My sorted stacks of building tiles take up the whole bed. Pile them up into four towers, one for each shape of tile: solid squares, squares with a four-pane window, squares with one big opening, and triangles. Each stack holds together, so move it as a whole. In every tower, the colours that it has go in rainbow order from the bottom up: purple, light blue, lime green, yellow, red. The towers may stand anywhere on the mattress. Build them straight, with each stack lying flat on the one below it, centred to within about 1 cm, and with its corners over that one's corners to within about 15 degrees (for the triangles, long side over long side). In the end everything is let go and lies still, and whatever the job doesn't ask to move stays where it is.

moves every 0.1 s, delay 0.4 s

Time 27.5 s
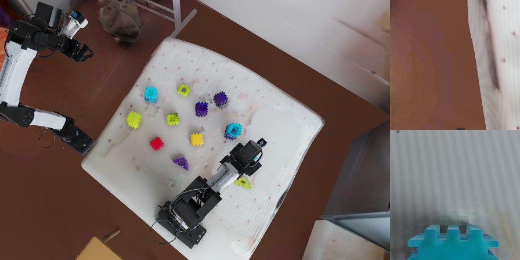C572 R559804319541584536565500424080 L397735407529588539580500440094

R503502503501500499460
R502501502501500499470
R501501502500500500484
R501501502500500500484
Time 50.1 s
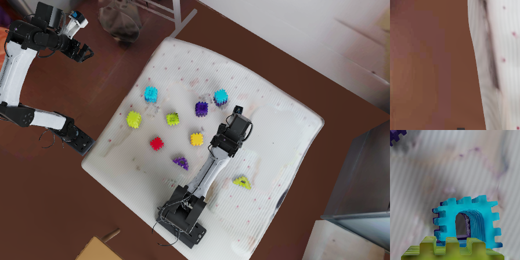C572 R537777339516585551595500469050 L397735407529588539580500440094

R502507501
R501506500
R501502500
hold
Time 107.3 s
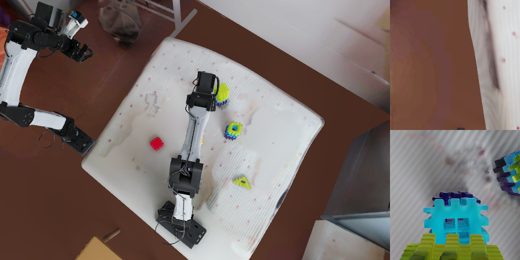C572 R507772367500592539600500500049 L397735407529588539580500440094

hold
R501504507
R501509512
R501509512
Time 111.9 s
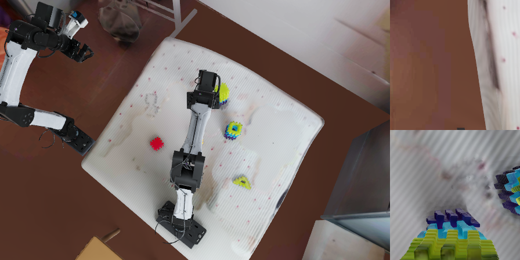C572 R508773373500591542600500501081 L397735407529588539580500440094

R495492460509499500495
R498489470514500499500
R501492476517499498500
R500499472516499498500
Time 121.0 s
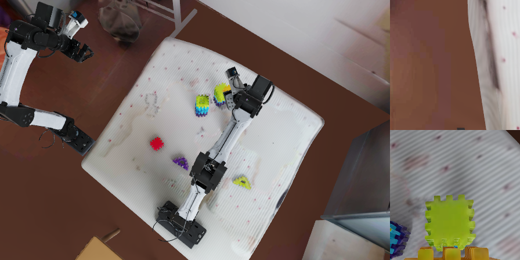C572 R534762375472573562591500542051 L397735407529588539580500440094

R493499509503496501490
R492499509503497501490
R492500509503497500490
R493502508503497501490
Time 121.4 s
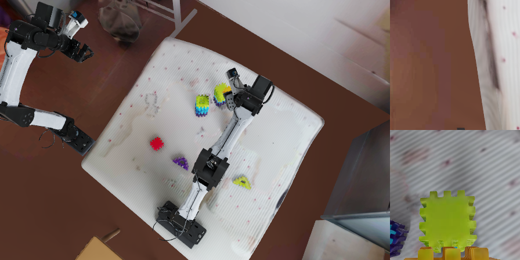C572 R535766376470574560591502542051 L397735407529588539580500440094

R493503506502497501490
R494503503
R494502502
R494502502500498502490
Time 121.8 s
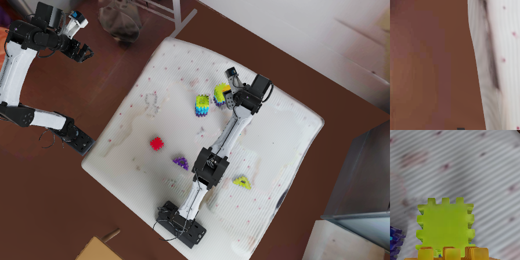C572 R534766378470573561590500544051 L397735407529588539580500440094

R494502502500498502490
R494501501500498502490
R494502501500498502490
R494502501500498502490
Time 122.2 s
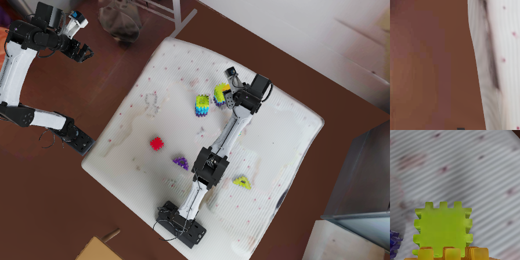C572 R534766378471573562590499544051 L397735407529588539580500440094

R494502501500498502490
R494502501500498502490
R494501501500498502490
R494502501500498502490
R495501501
R496502501
R496502501
R497501500
R497501500
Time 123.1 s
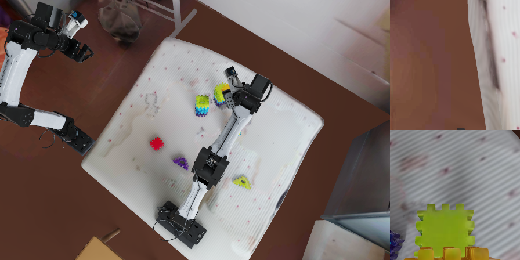C572 R534766379470573562590500544051 L397735407529588539580500440094

R497501500
R497501500
R497501500
R497501500
R497501500
R497501500
R497501500
R498501500
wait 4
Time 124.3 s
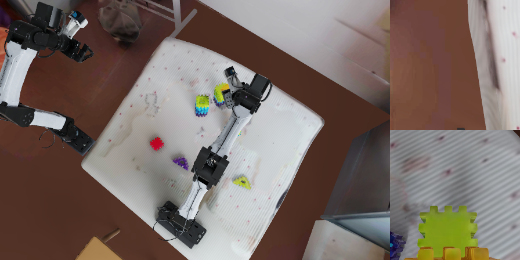C572 R533766379469572562589500545051 L397735407529588539580500440094

hold
R495504507
R490507514
R491507514
R493507516
R499504515
R502503515502503498490
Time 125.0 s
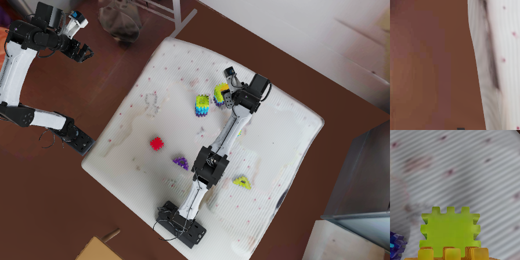C572 R531768380467573560589502546051 L397735407529588539580500440094

R503504513502503498490
R504502511502502498490
R505501509502503498490
R506502507502503497490
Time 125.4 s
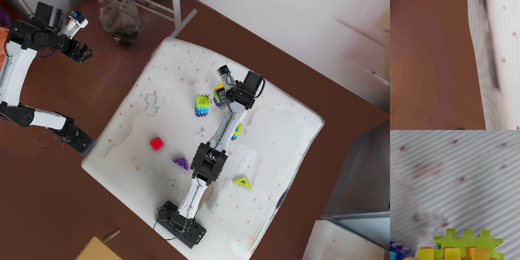C572 R527772383465573559588503548051 L397735407529588539580500440094

R506503506502503497490
R505507505501502498490
R505507503500502498490
R505504503501503498490
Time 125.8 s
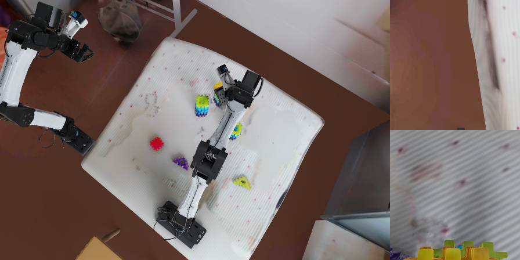C572 R527774385465572560588503548051 L397735407529588539580500440094

R505503503500503498490
R505502502500503498490
R505498503501502498490
R505498503501502497490
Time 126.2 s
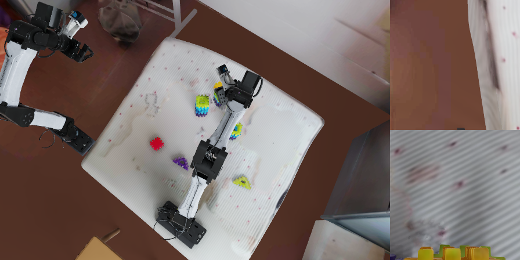C572 R527775386465572560588503548051 L397735407529588539580500440094

R505498503501502497490
R505498503501502498490
R505498503501503498490
R505498503501503498490
R505498502501502498490
R505498502500502498490
R505498502500502498490
R505498501500502498490
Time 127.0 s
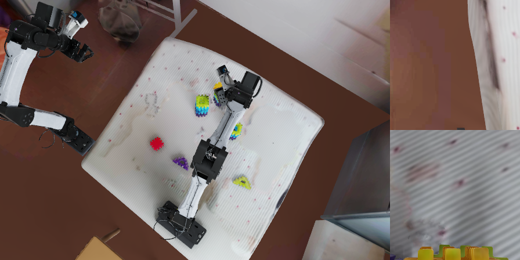C572 R527776386465572560588503548051 L397735407529588539580500440094

R505498502500502498490
R505498502500502498490
R505498501500503498490
R505498501500503498490
R505498502500502498490
R505498501500502498490
R505498502500502498490
R505498502500502498490
R505498501500502498490
R505497501500502498490
R505497501500503498490
R505497502500502498490
R506496502500502498490
R508495502500502498490
R507495503501502498490
R507495502501502498490
R507495502501502498490
R507495502501502498490
R507495501501502498490
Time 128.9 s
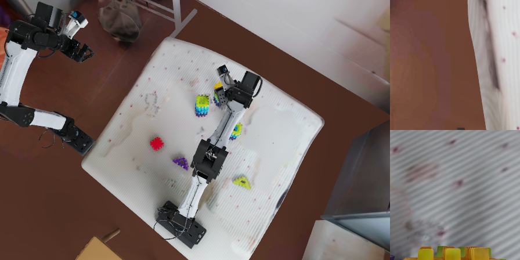C572 R527776386465572560588503548051 L397735407529588539580500440094

R507495502501502498490
R507495502501502498490
R507495502501502498490
R507495501501502498490
R507495502501502498490
R506496501501502498490
R506495502501502498490
R506496501500502498490
R507496501500502498490
R506496501500502498490
R506497501500502498490
R506498500500502498490
R506498500500502498490
R506498500500502498490
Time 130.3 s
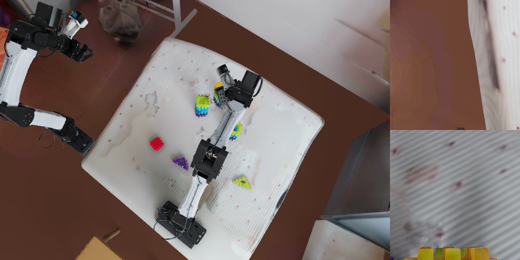C572 R527776387465572560588503548051 L397735407529588539580500440094

R506498501500502498490
R506498501500502498490
R505498501
R505498501
R505498501
R505498501
R507497501501503497490
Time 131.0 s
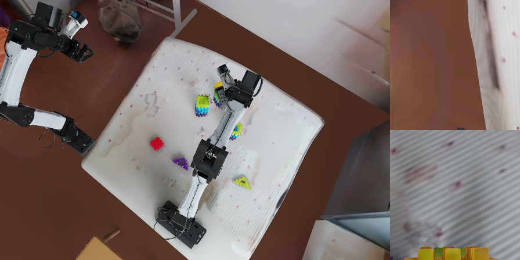C572 R527776386466572560588503547051 L397735407529588539580500440094

R508498501501504497490
R506497501501503497523
R504497500501503498523
R502497499501502499517
R502498498
R501497498
R501497498
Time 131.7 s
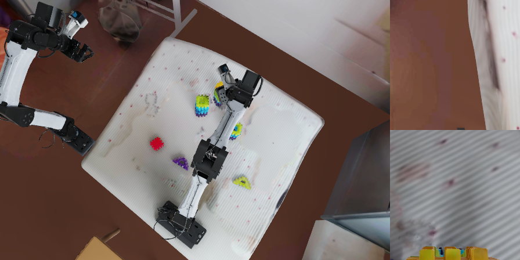C572 R529776387468573561589501546063 L397735407529588539580500440094

R500488498
R500479498501501499500
R500461497502502498500
R501447497502502498500
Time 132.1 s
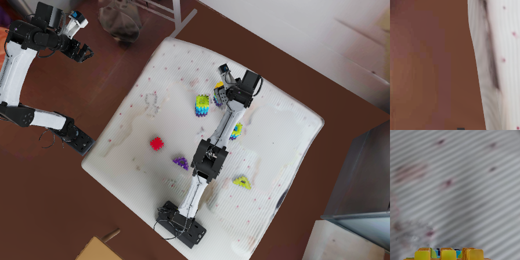C572 R529776387469573561589500546072 L397735407529588539580500440094

R503454484500504499500
R504470472497506500500
R503498456491508501522
R508502448491511500522
R512496448495512498512
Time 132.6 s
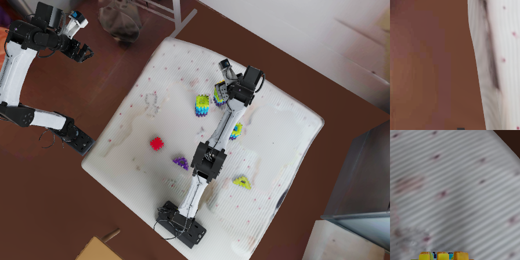C572 R530761389472570566589494545072 L397735407529588539580500440094

R514490452498512495500
R515490457500512494500
R514495458499512494500
R511496470499509495500
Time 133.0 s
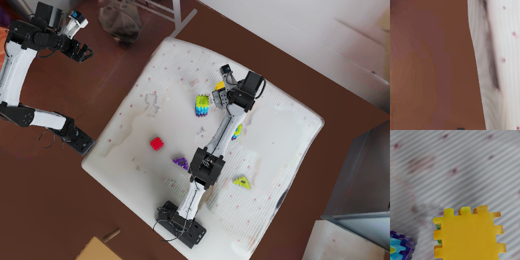C572 R530766374473577558592503538093 L397735407529588539580500440094

R511498469498510496500
R512500466498511496500
R511504456496513496500
R510499466498511496500
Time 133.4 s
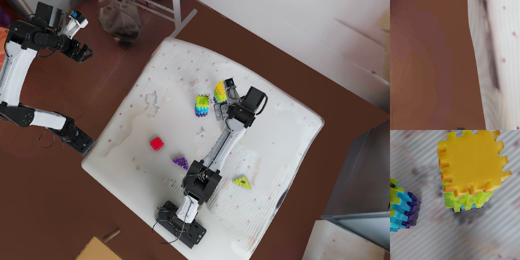C572 R533766361482580557596502528093 L397735407529588539580500440094

R511497467498511496500
R511500465497512496500
R511506456495514497500
R509503465496511497500
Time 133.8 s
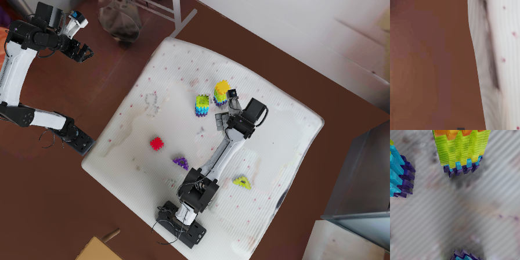C572 R535770351487583554598502520093 L397735407529588539580500440094

R509502465496511497500
R509504463496511497500
R509508454494513498500
R507504463495511498500
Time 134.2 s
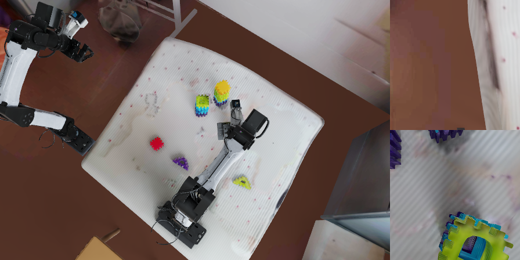C572 R538772339495586550600501508093 L397735407529588539580500440094

R507503464495510498500
R506507460494511499500
R506511451493513500500
R503508460494510500500
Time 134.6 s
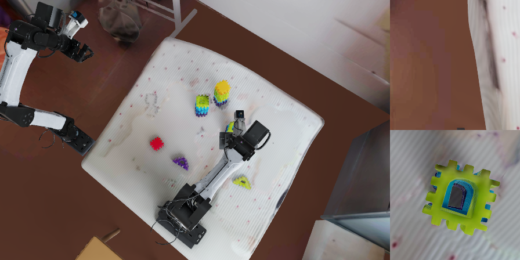C572 R541774329501589546600500497093 L397735407529588539580500440094

R502507462494509500500
R502509460494509501500
R503513452493511501500
R501510460494509501500
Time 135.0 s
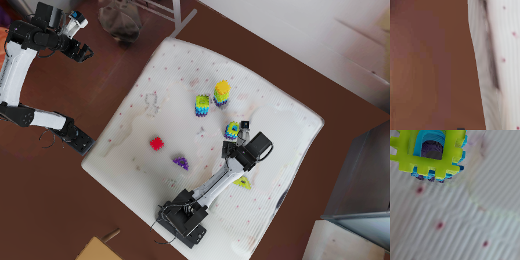C572 R544777318506591541599500486093 L397735407529588539580500440094

R500511463494507500500
R501514462494506500500
R501518458494507501500
R502514465495505500500
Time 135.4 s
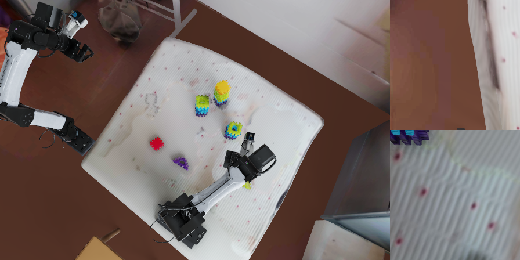C572 R547780309508593536597501476093 L397735407529588539580500440094

R501513474496503499500
R500513481497502498500
R500515482497502498500
R500514484497502498500
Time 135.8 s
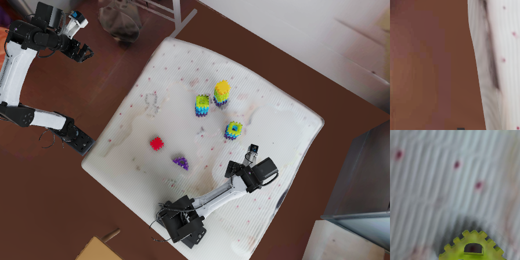C572 R548786297508595530594503467093 L397735407529588539580500440094

R501511487498501498500
R500509488
R499507490498501499500
R498508492
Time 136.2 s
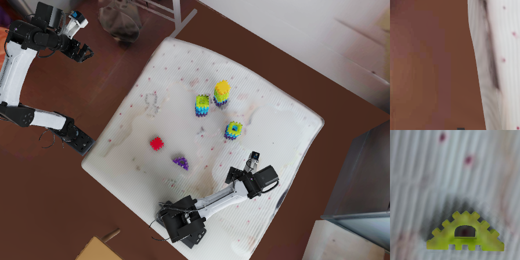C572 R549790292508596527593502464093 L397735407529588539580500440094

R497510493
R497513493
R496514493
R497511493
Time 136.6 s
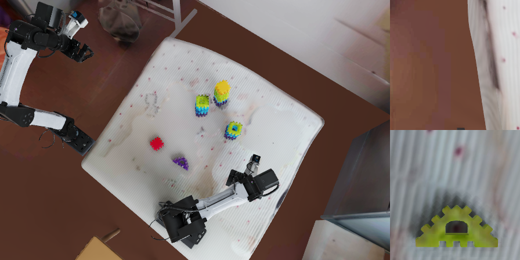C572 R550791291510596527593501463093 L397735407529588539580500440094

R497508494
R496506494
R495506493
R495506493
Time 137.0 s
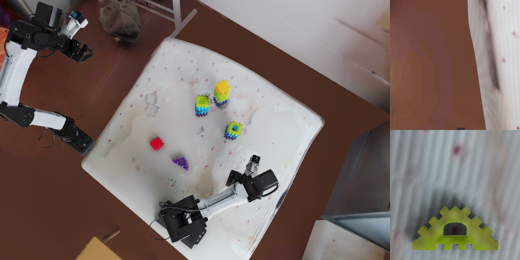C572 R550793291510596527593501463093 L397735407529588539580500440094

R495506493
R495506493
R495506493
R495506493
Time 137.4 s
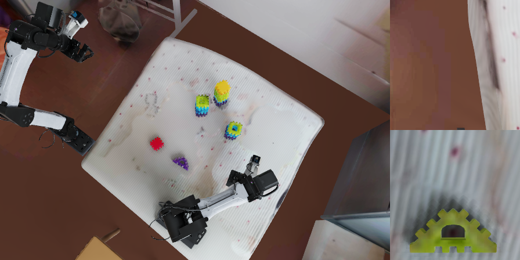C572 R550794291511596527593500463093 L397735407529588539580500440094

R495506493
R495506493
R496505494
R497502497
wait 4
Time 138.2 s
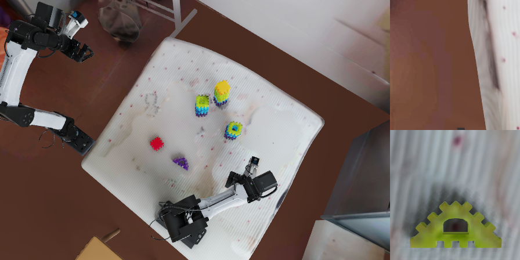C572 R549796289509596525593501463093 L397735407529588539580500440094

hold
R500498500
R500497500
R501497500
R501497500
R500497500
R500497500
R501497500
R502509503
R504518505
R504518505
R504520504
R504519504
R503519504
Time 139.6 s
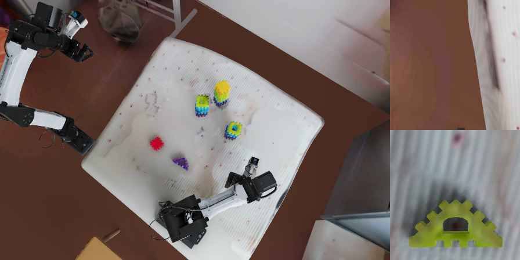C572 R549797289510596525593500463093 L397735407529588539580500440094

R502517503
R503513504
R502511504
R501511503
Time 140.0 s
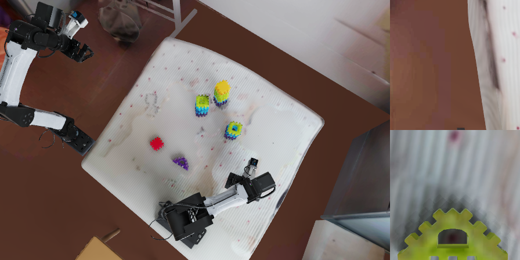C572 R550803289510596525593500463093 L397735407529588539580500440094

R500513502
R500513502
R500511502
R500508502
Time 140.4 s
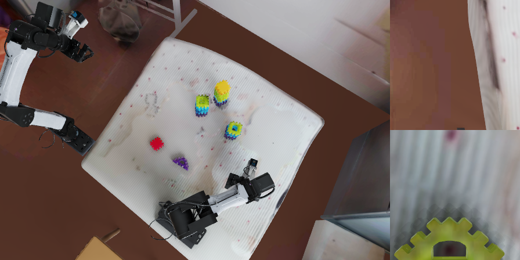C572 R550806289511596526593499463093 L397735407529588539580500440094

R500505502
R499505502
R498505502
R498505501
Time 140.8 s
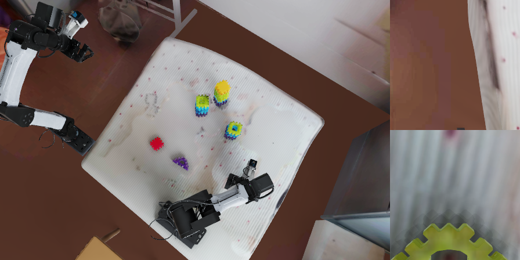C572 R550808289511596526593499463093 L397735407529588539580500440094

R497505501
R497505501
R497505501
R498505501
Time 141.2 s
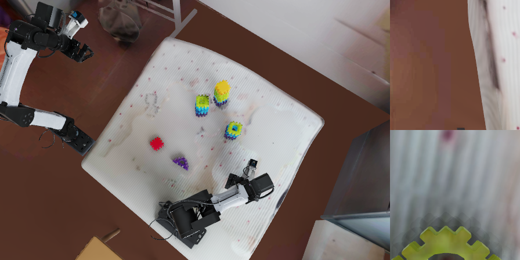C572 R551809290511596526593499463093 L397735407529588539580500440094

R498505502
R498504502
R498503502
R499502502
R498502501
R498502501
R498502502
R498502502
R498502501
R499502501
R499502501
R498502501
R498502501
R499502501
R498502501
R498502501
R497504502500501502500
R496506502500502503500
R496506502500502503462
R496506502500501503462
R497504502500501502481
R497504502500500502483
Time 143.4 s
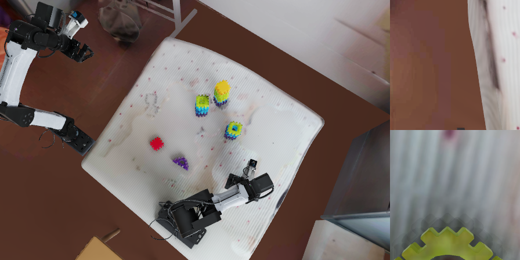C572 R551809290511596526593499463093 L397735407529588539580500440094

R497504502500500502483
R497504503500500502483
R497494502
R497485502
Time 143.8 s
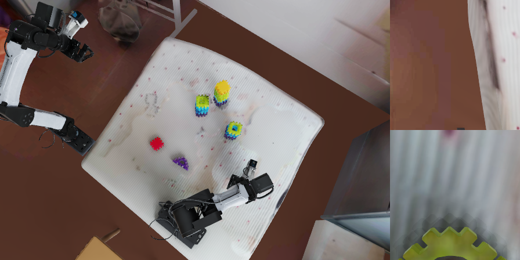C572 R550810290510596525593500462073 L397735407529588539580500440094

R496470503
R496456504
R486454507501502499490
R471462508
R468477505500503502490
R462488502499504504490
R459494501498505504490
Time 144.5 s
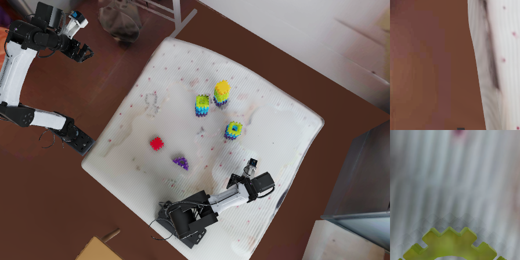C572 R549803290509596525593501462073 L397735407529588539580500440094

R453494503498505503490
R453491505499506502490
R456491504500508501490
R456493504500509501490
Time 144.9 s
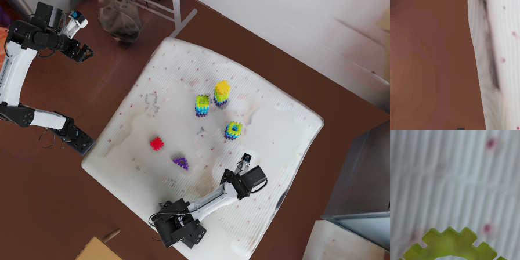C572 R539795293510596526592500462073 L397735407529588539580500440094

R456494503499510501490
R457494502499510501490
R459494502499511501490
R460495501499512501490
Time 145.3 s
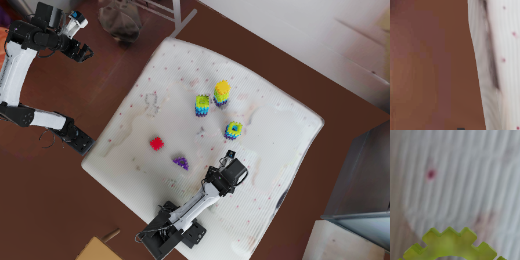C572 R523793296510596526593500462073 L397735407529588539580500440094

R460495501499512501490
R462495501499513500490
R463495501499513500490
R464494503500514499490
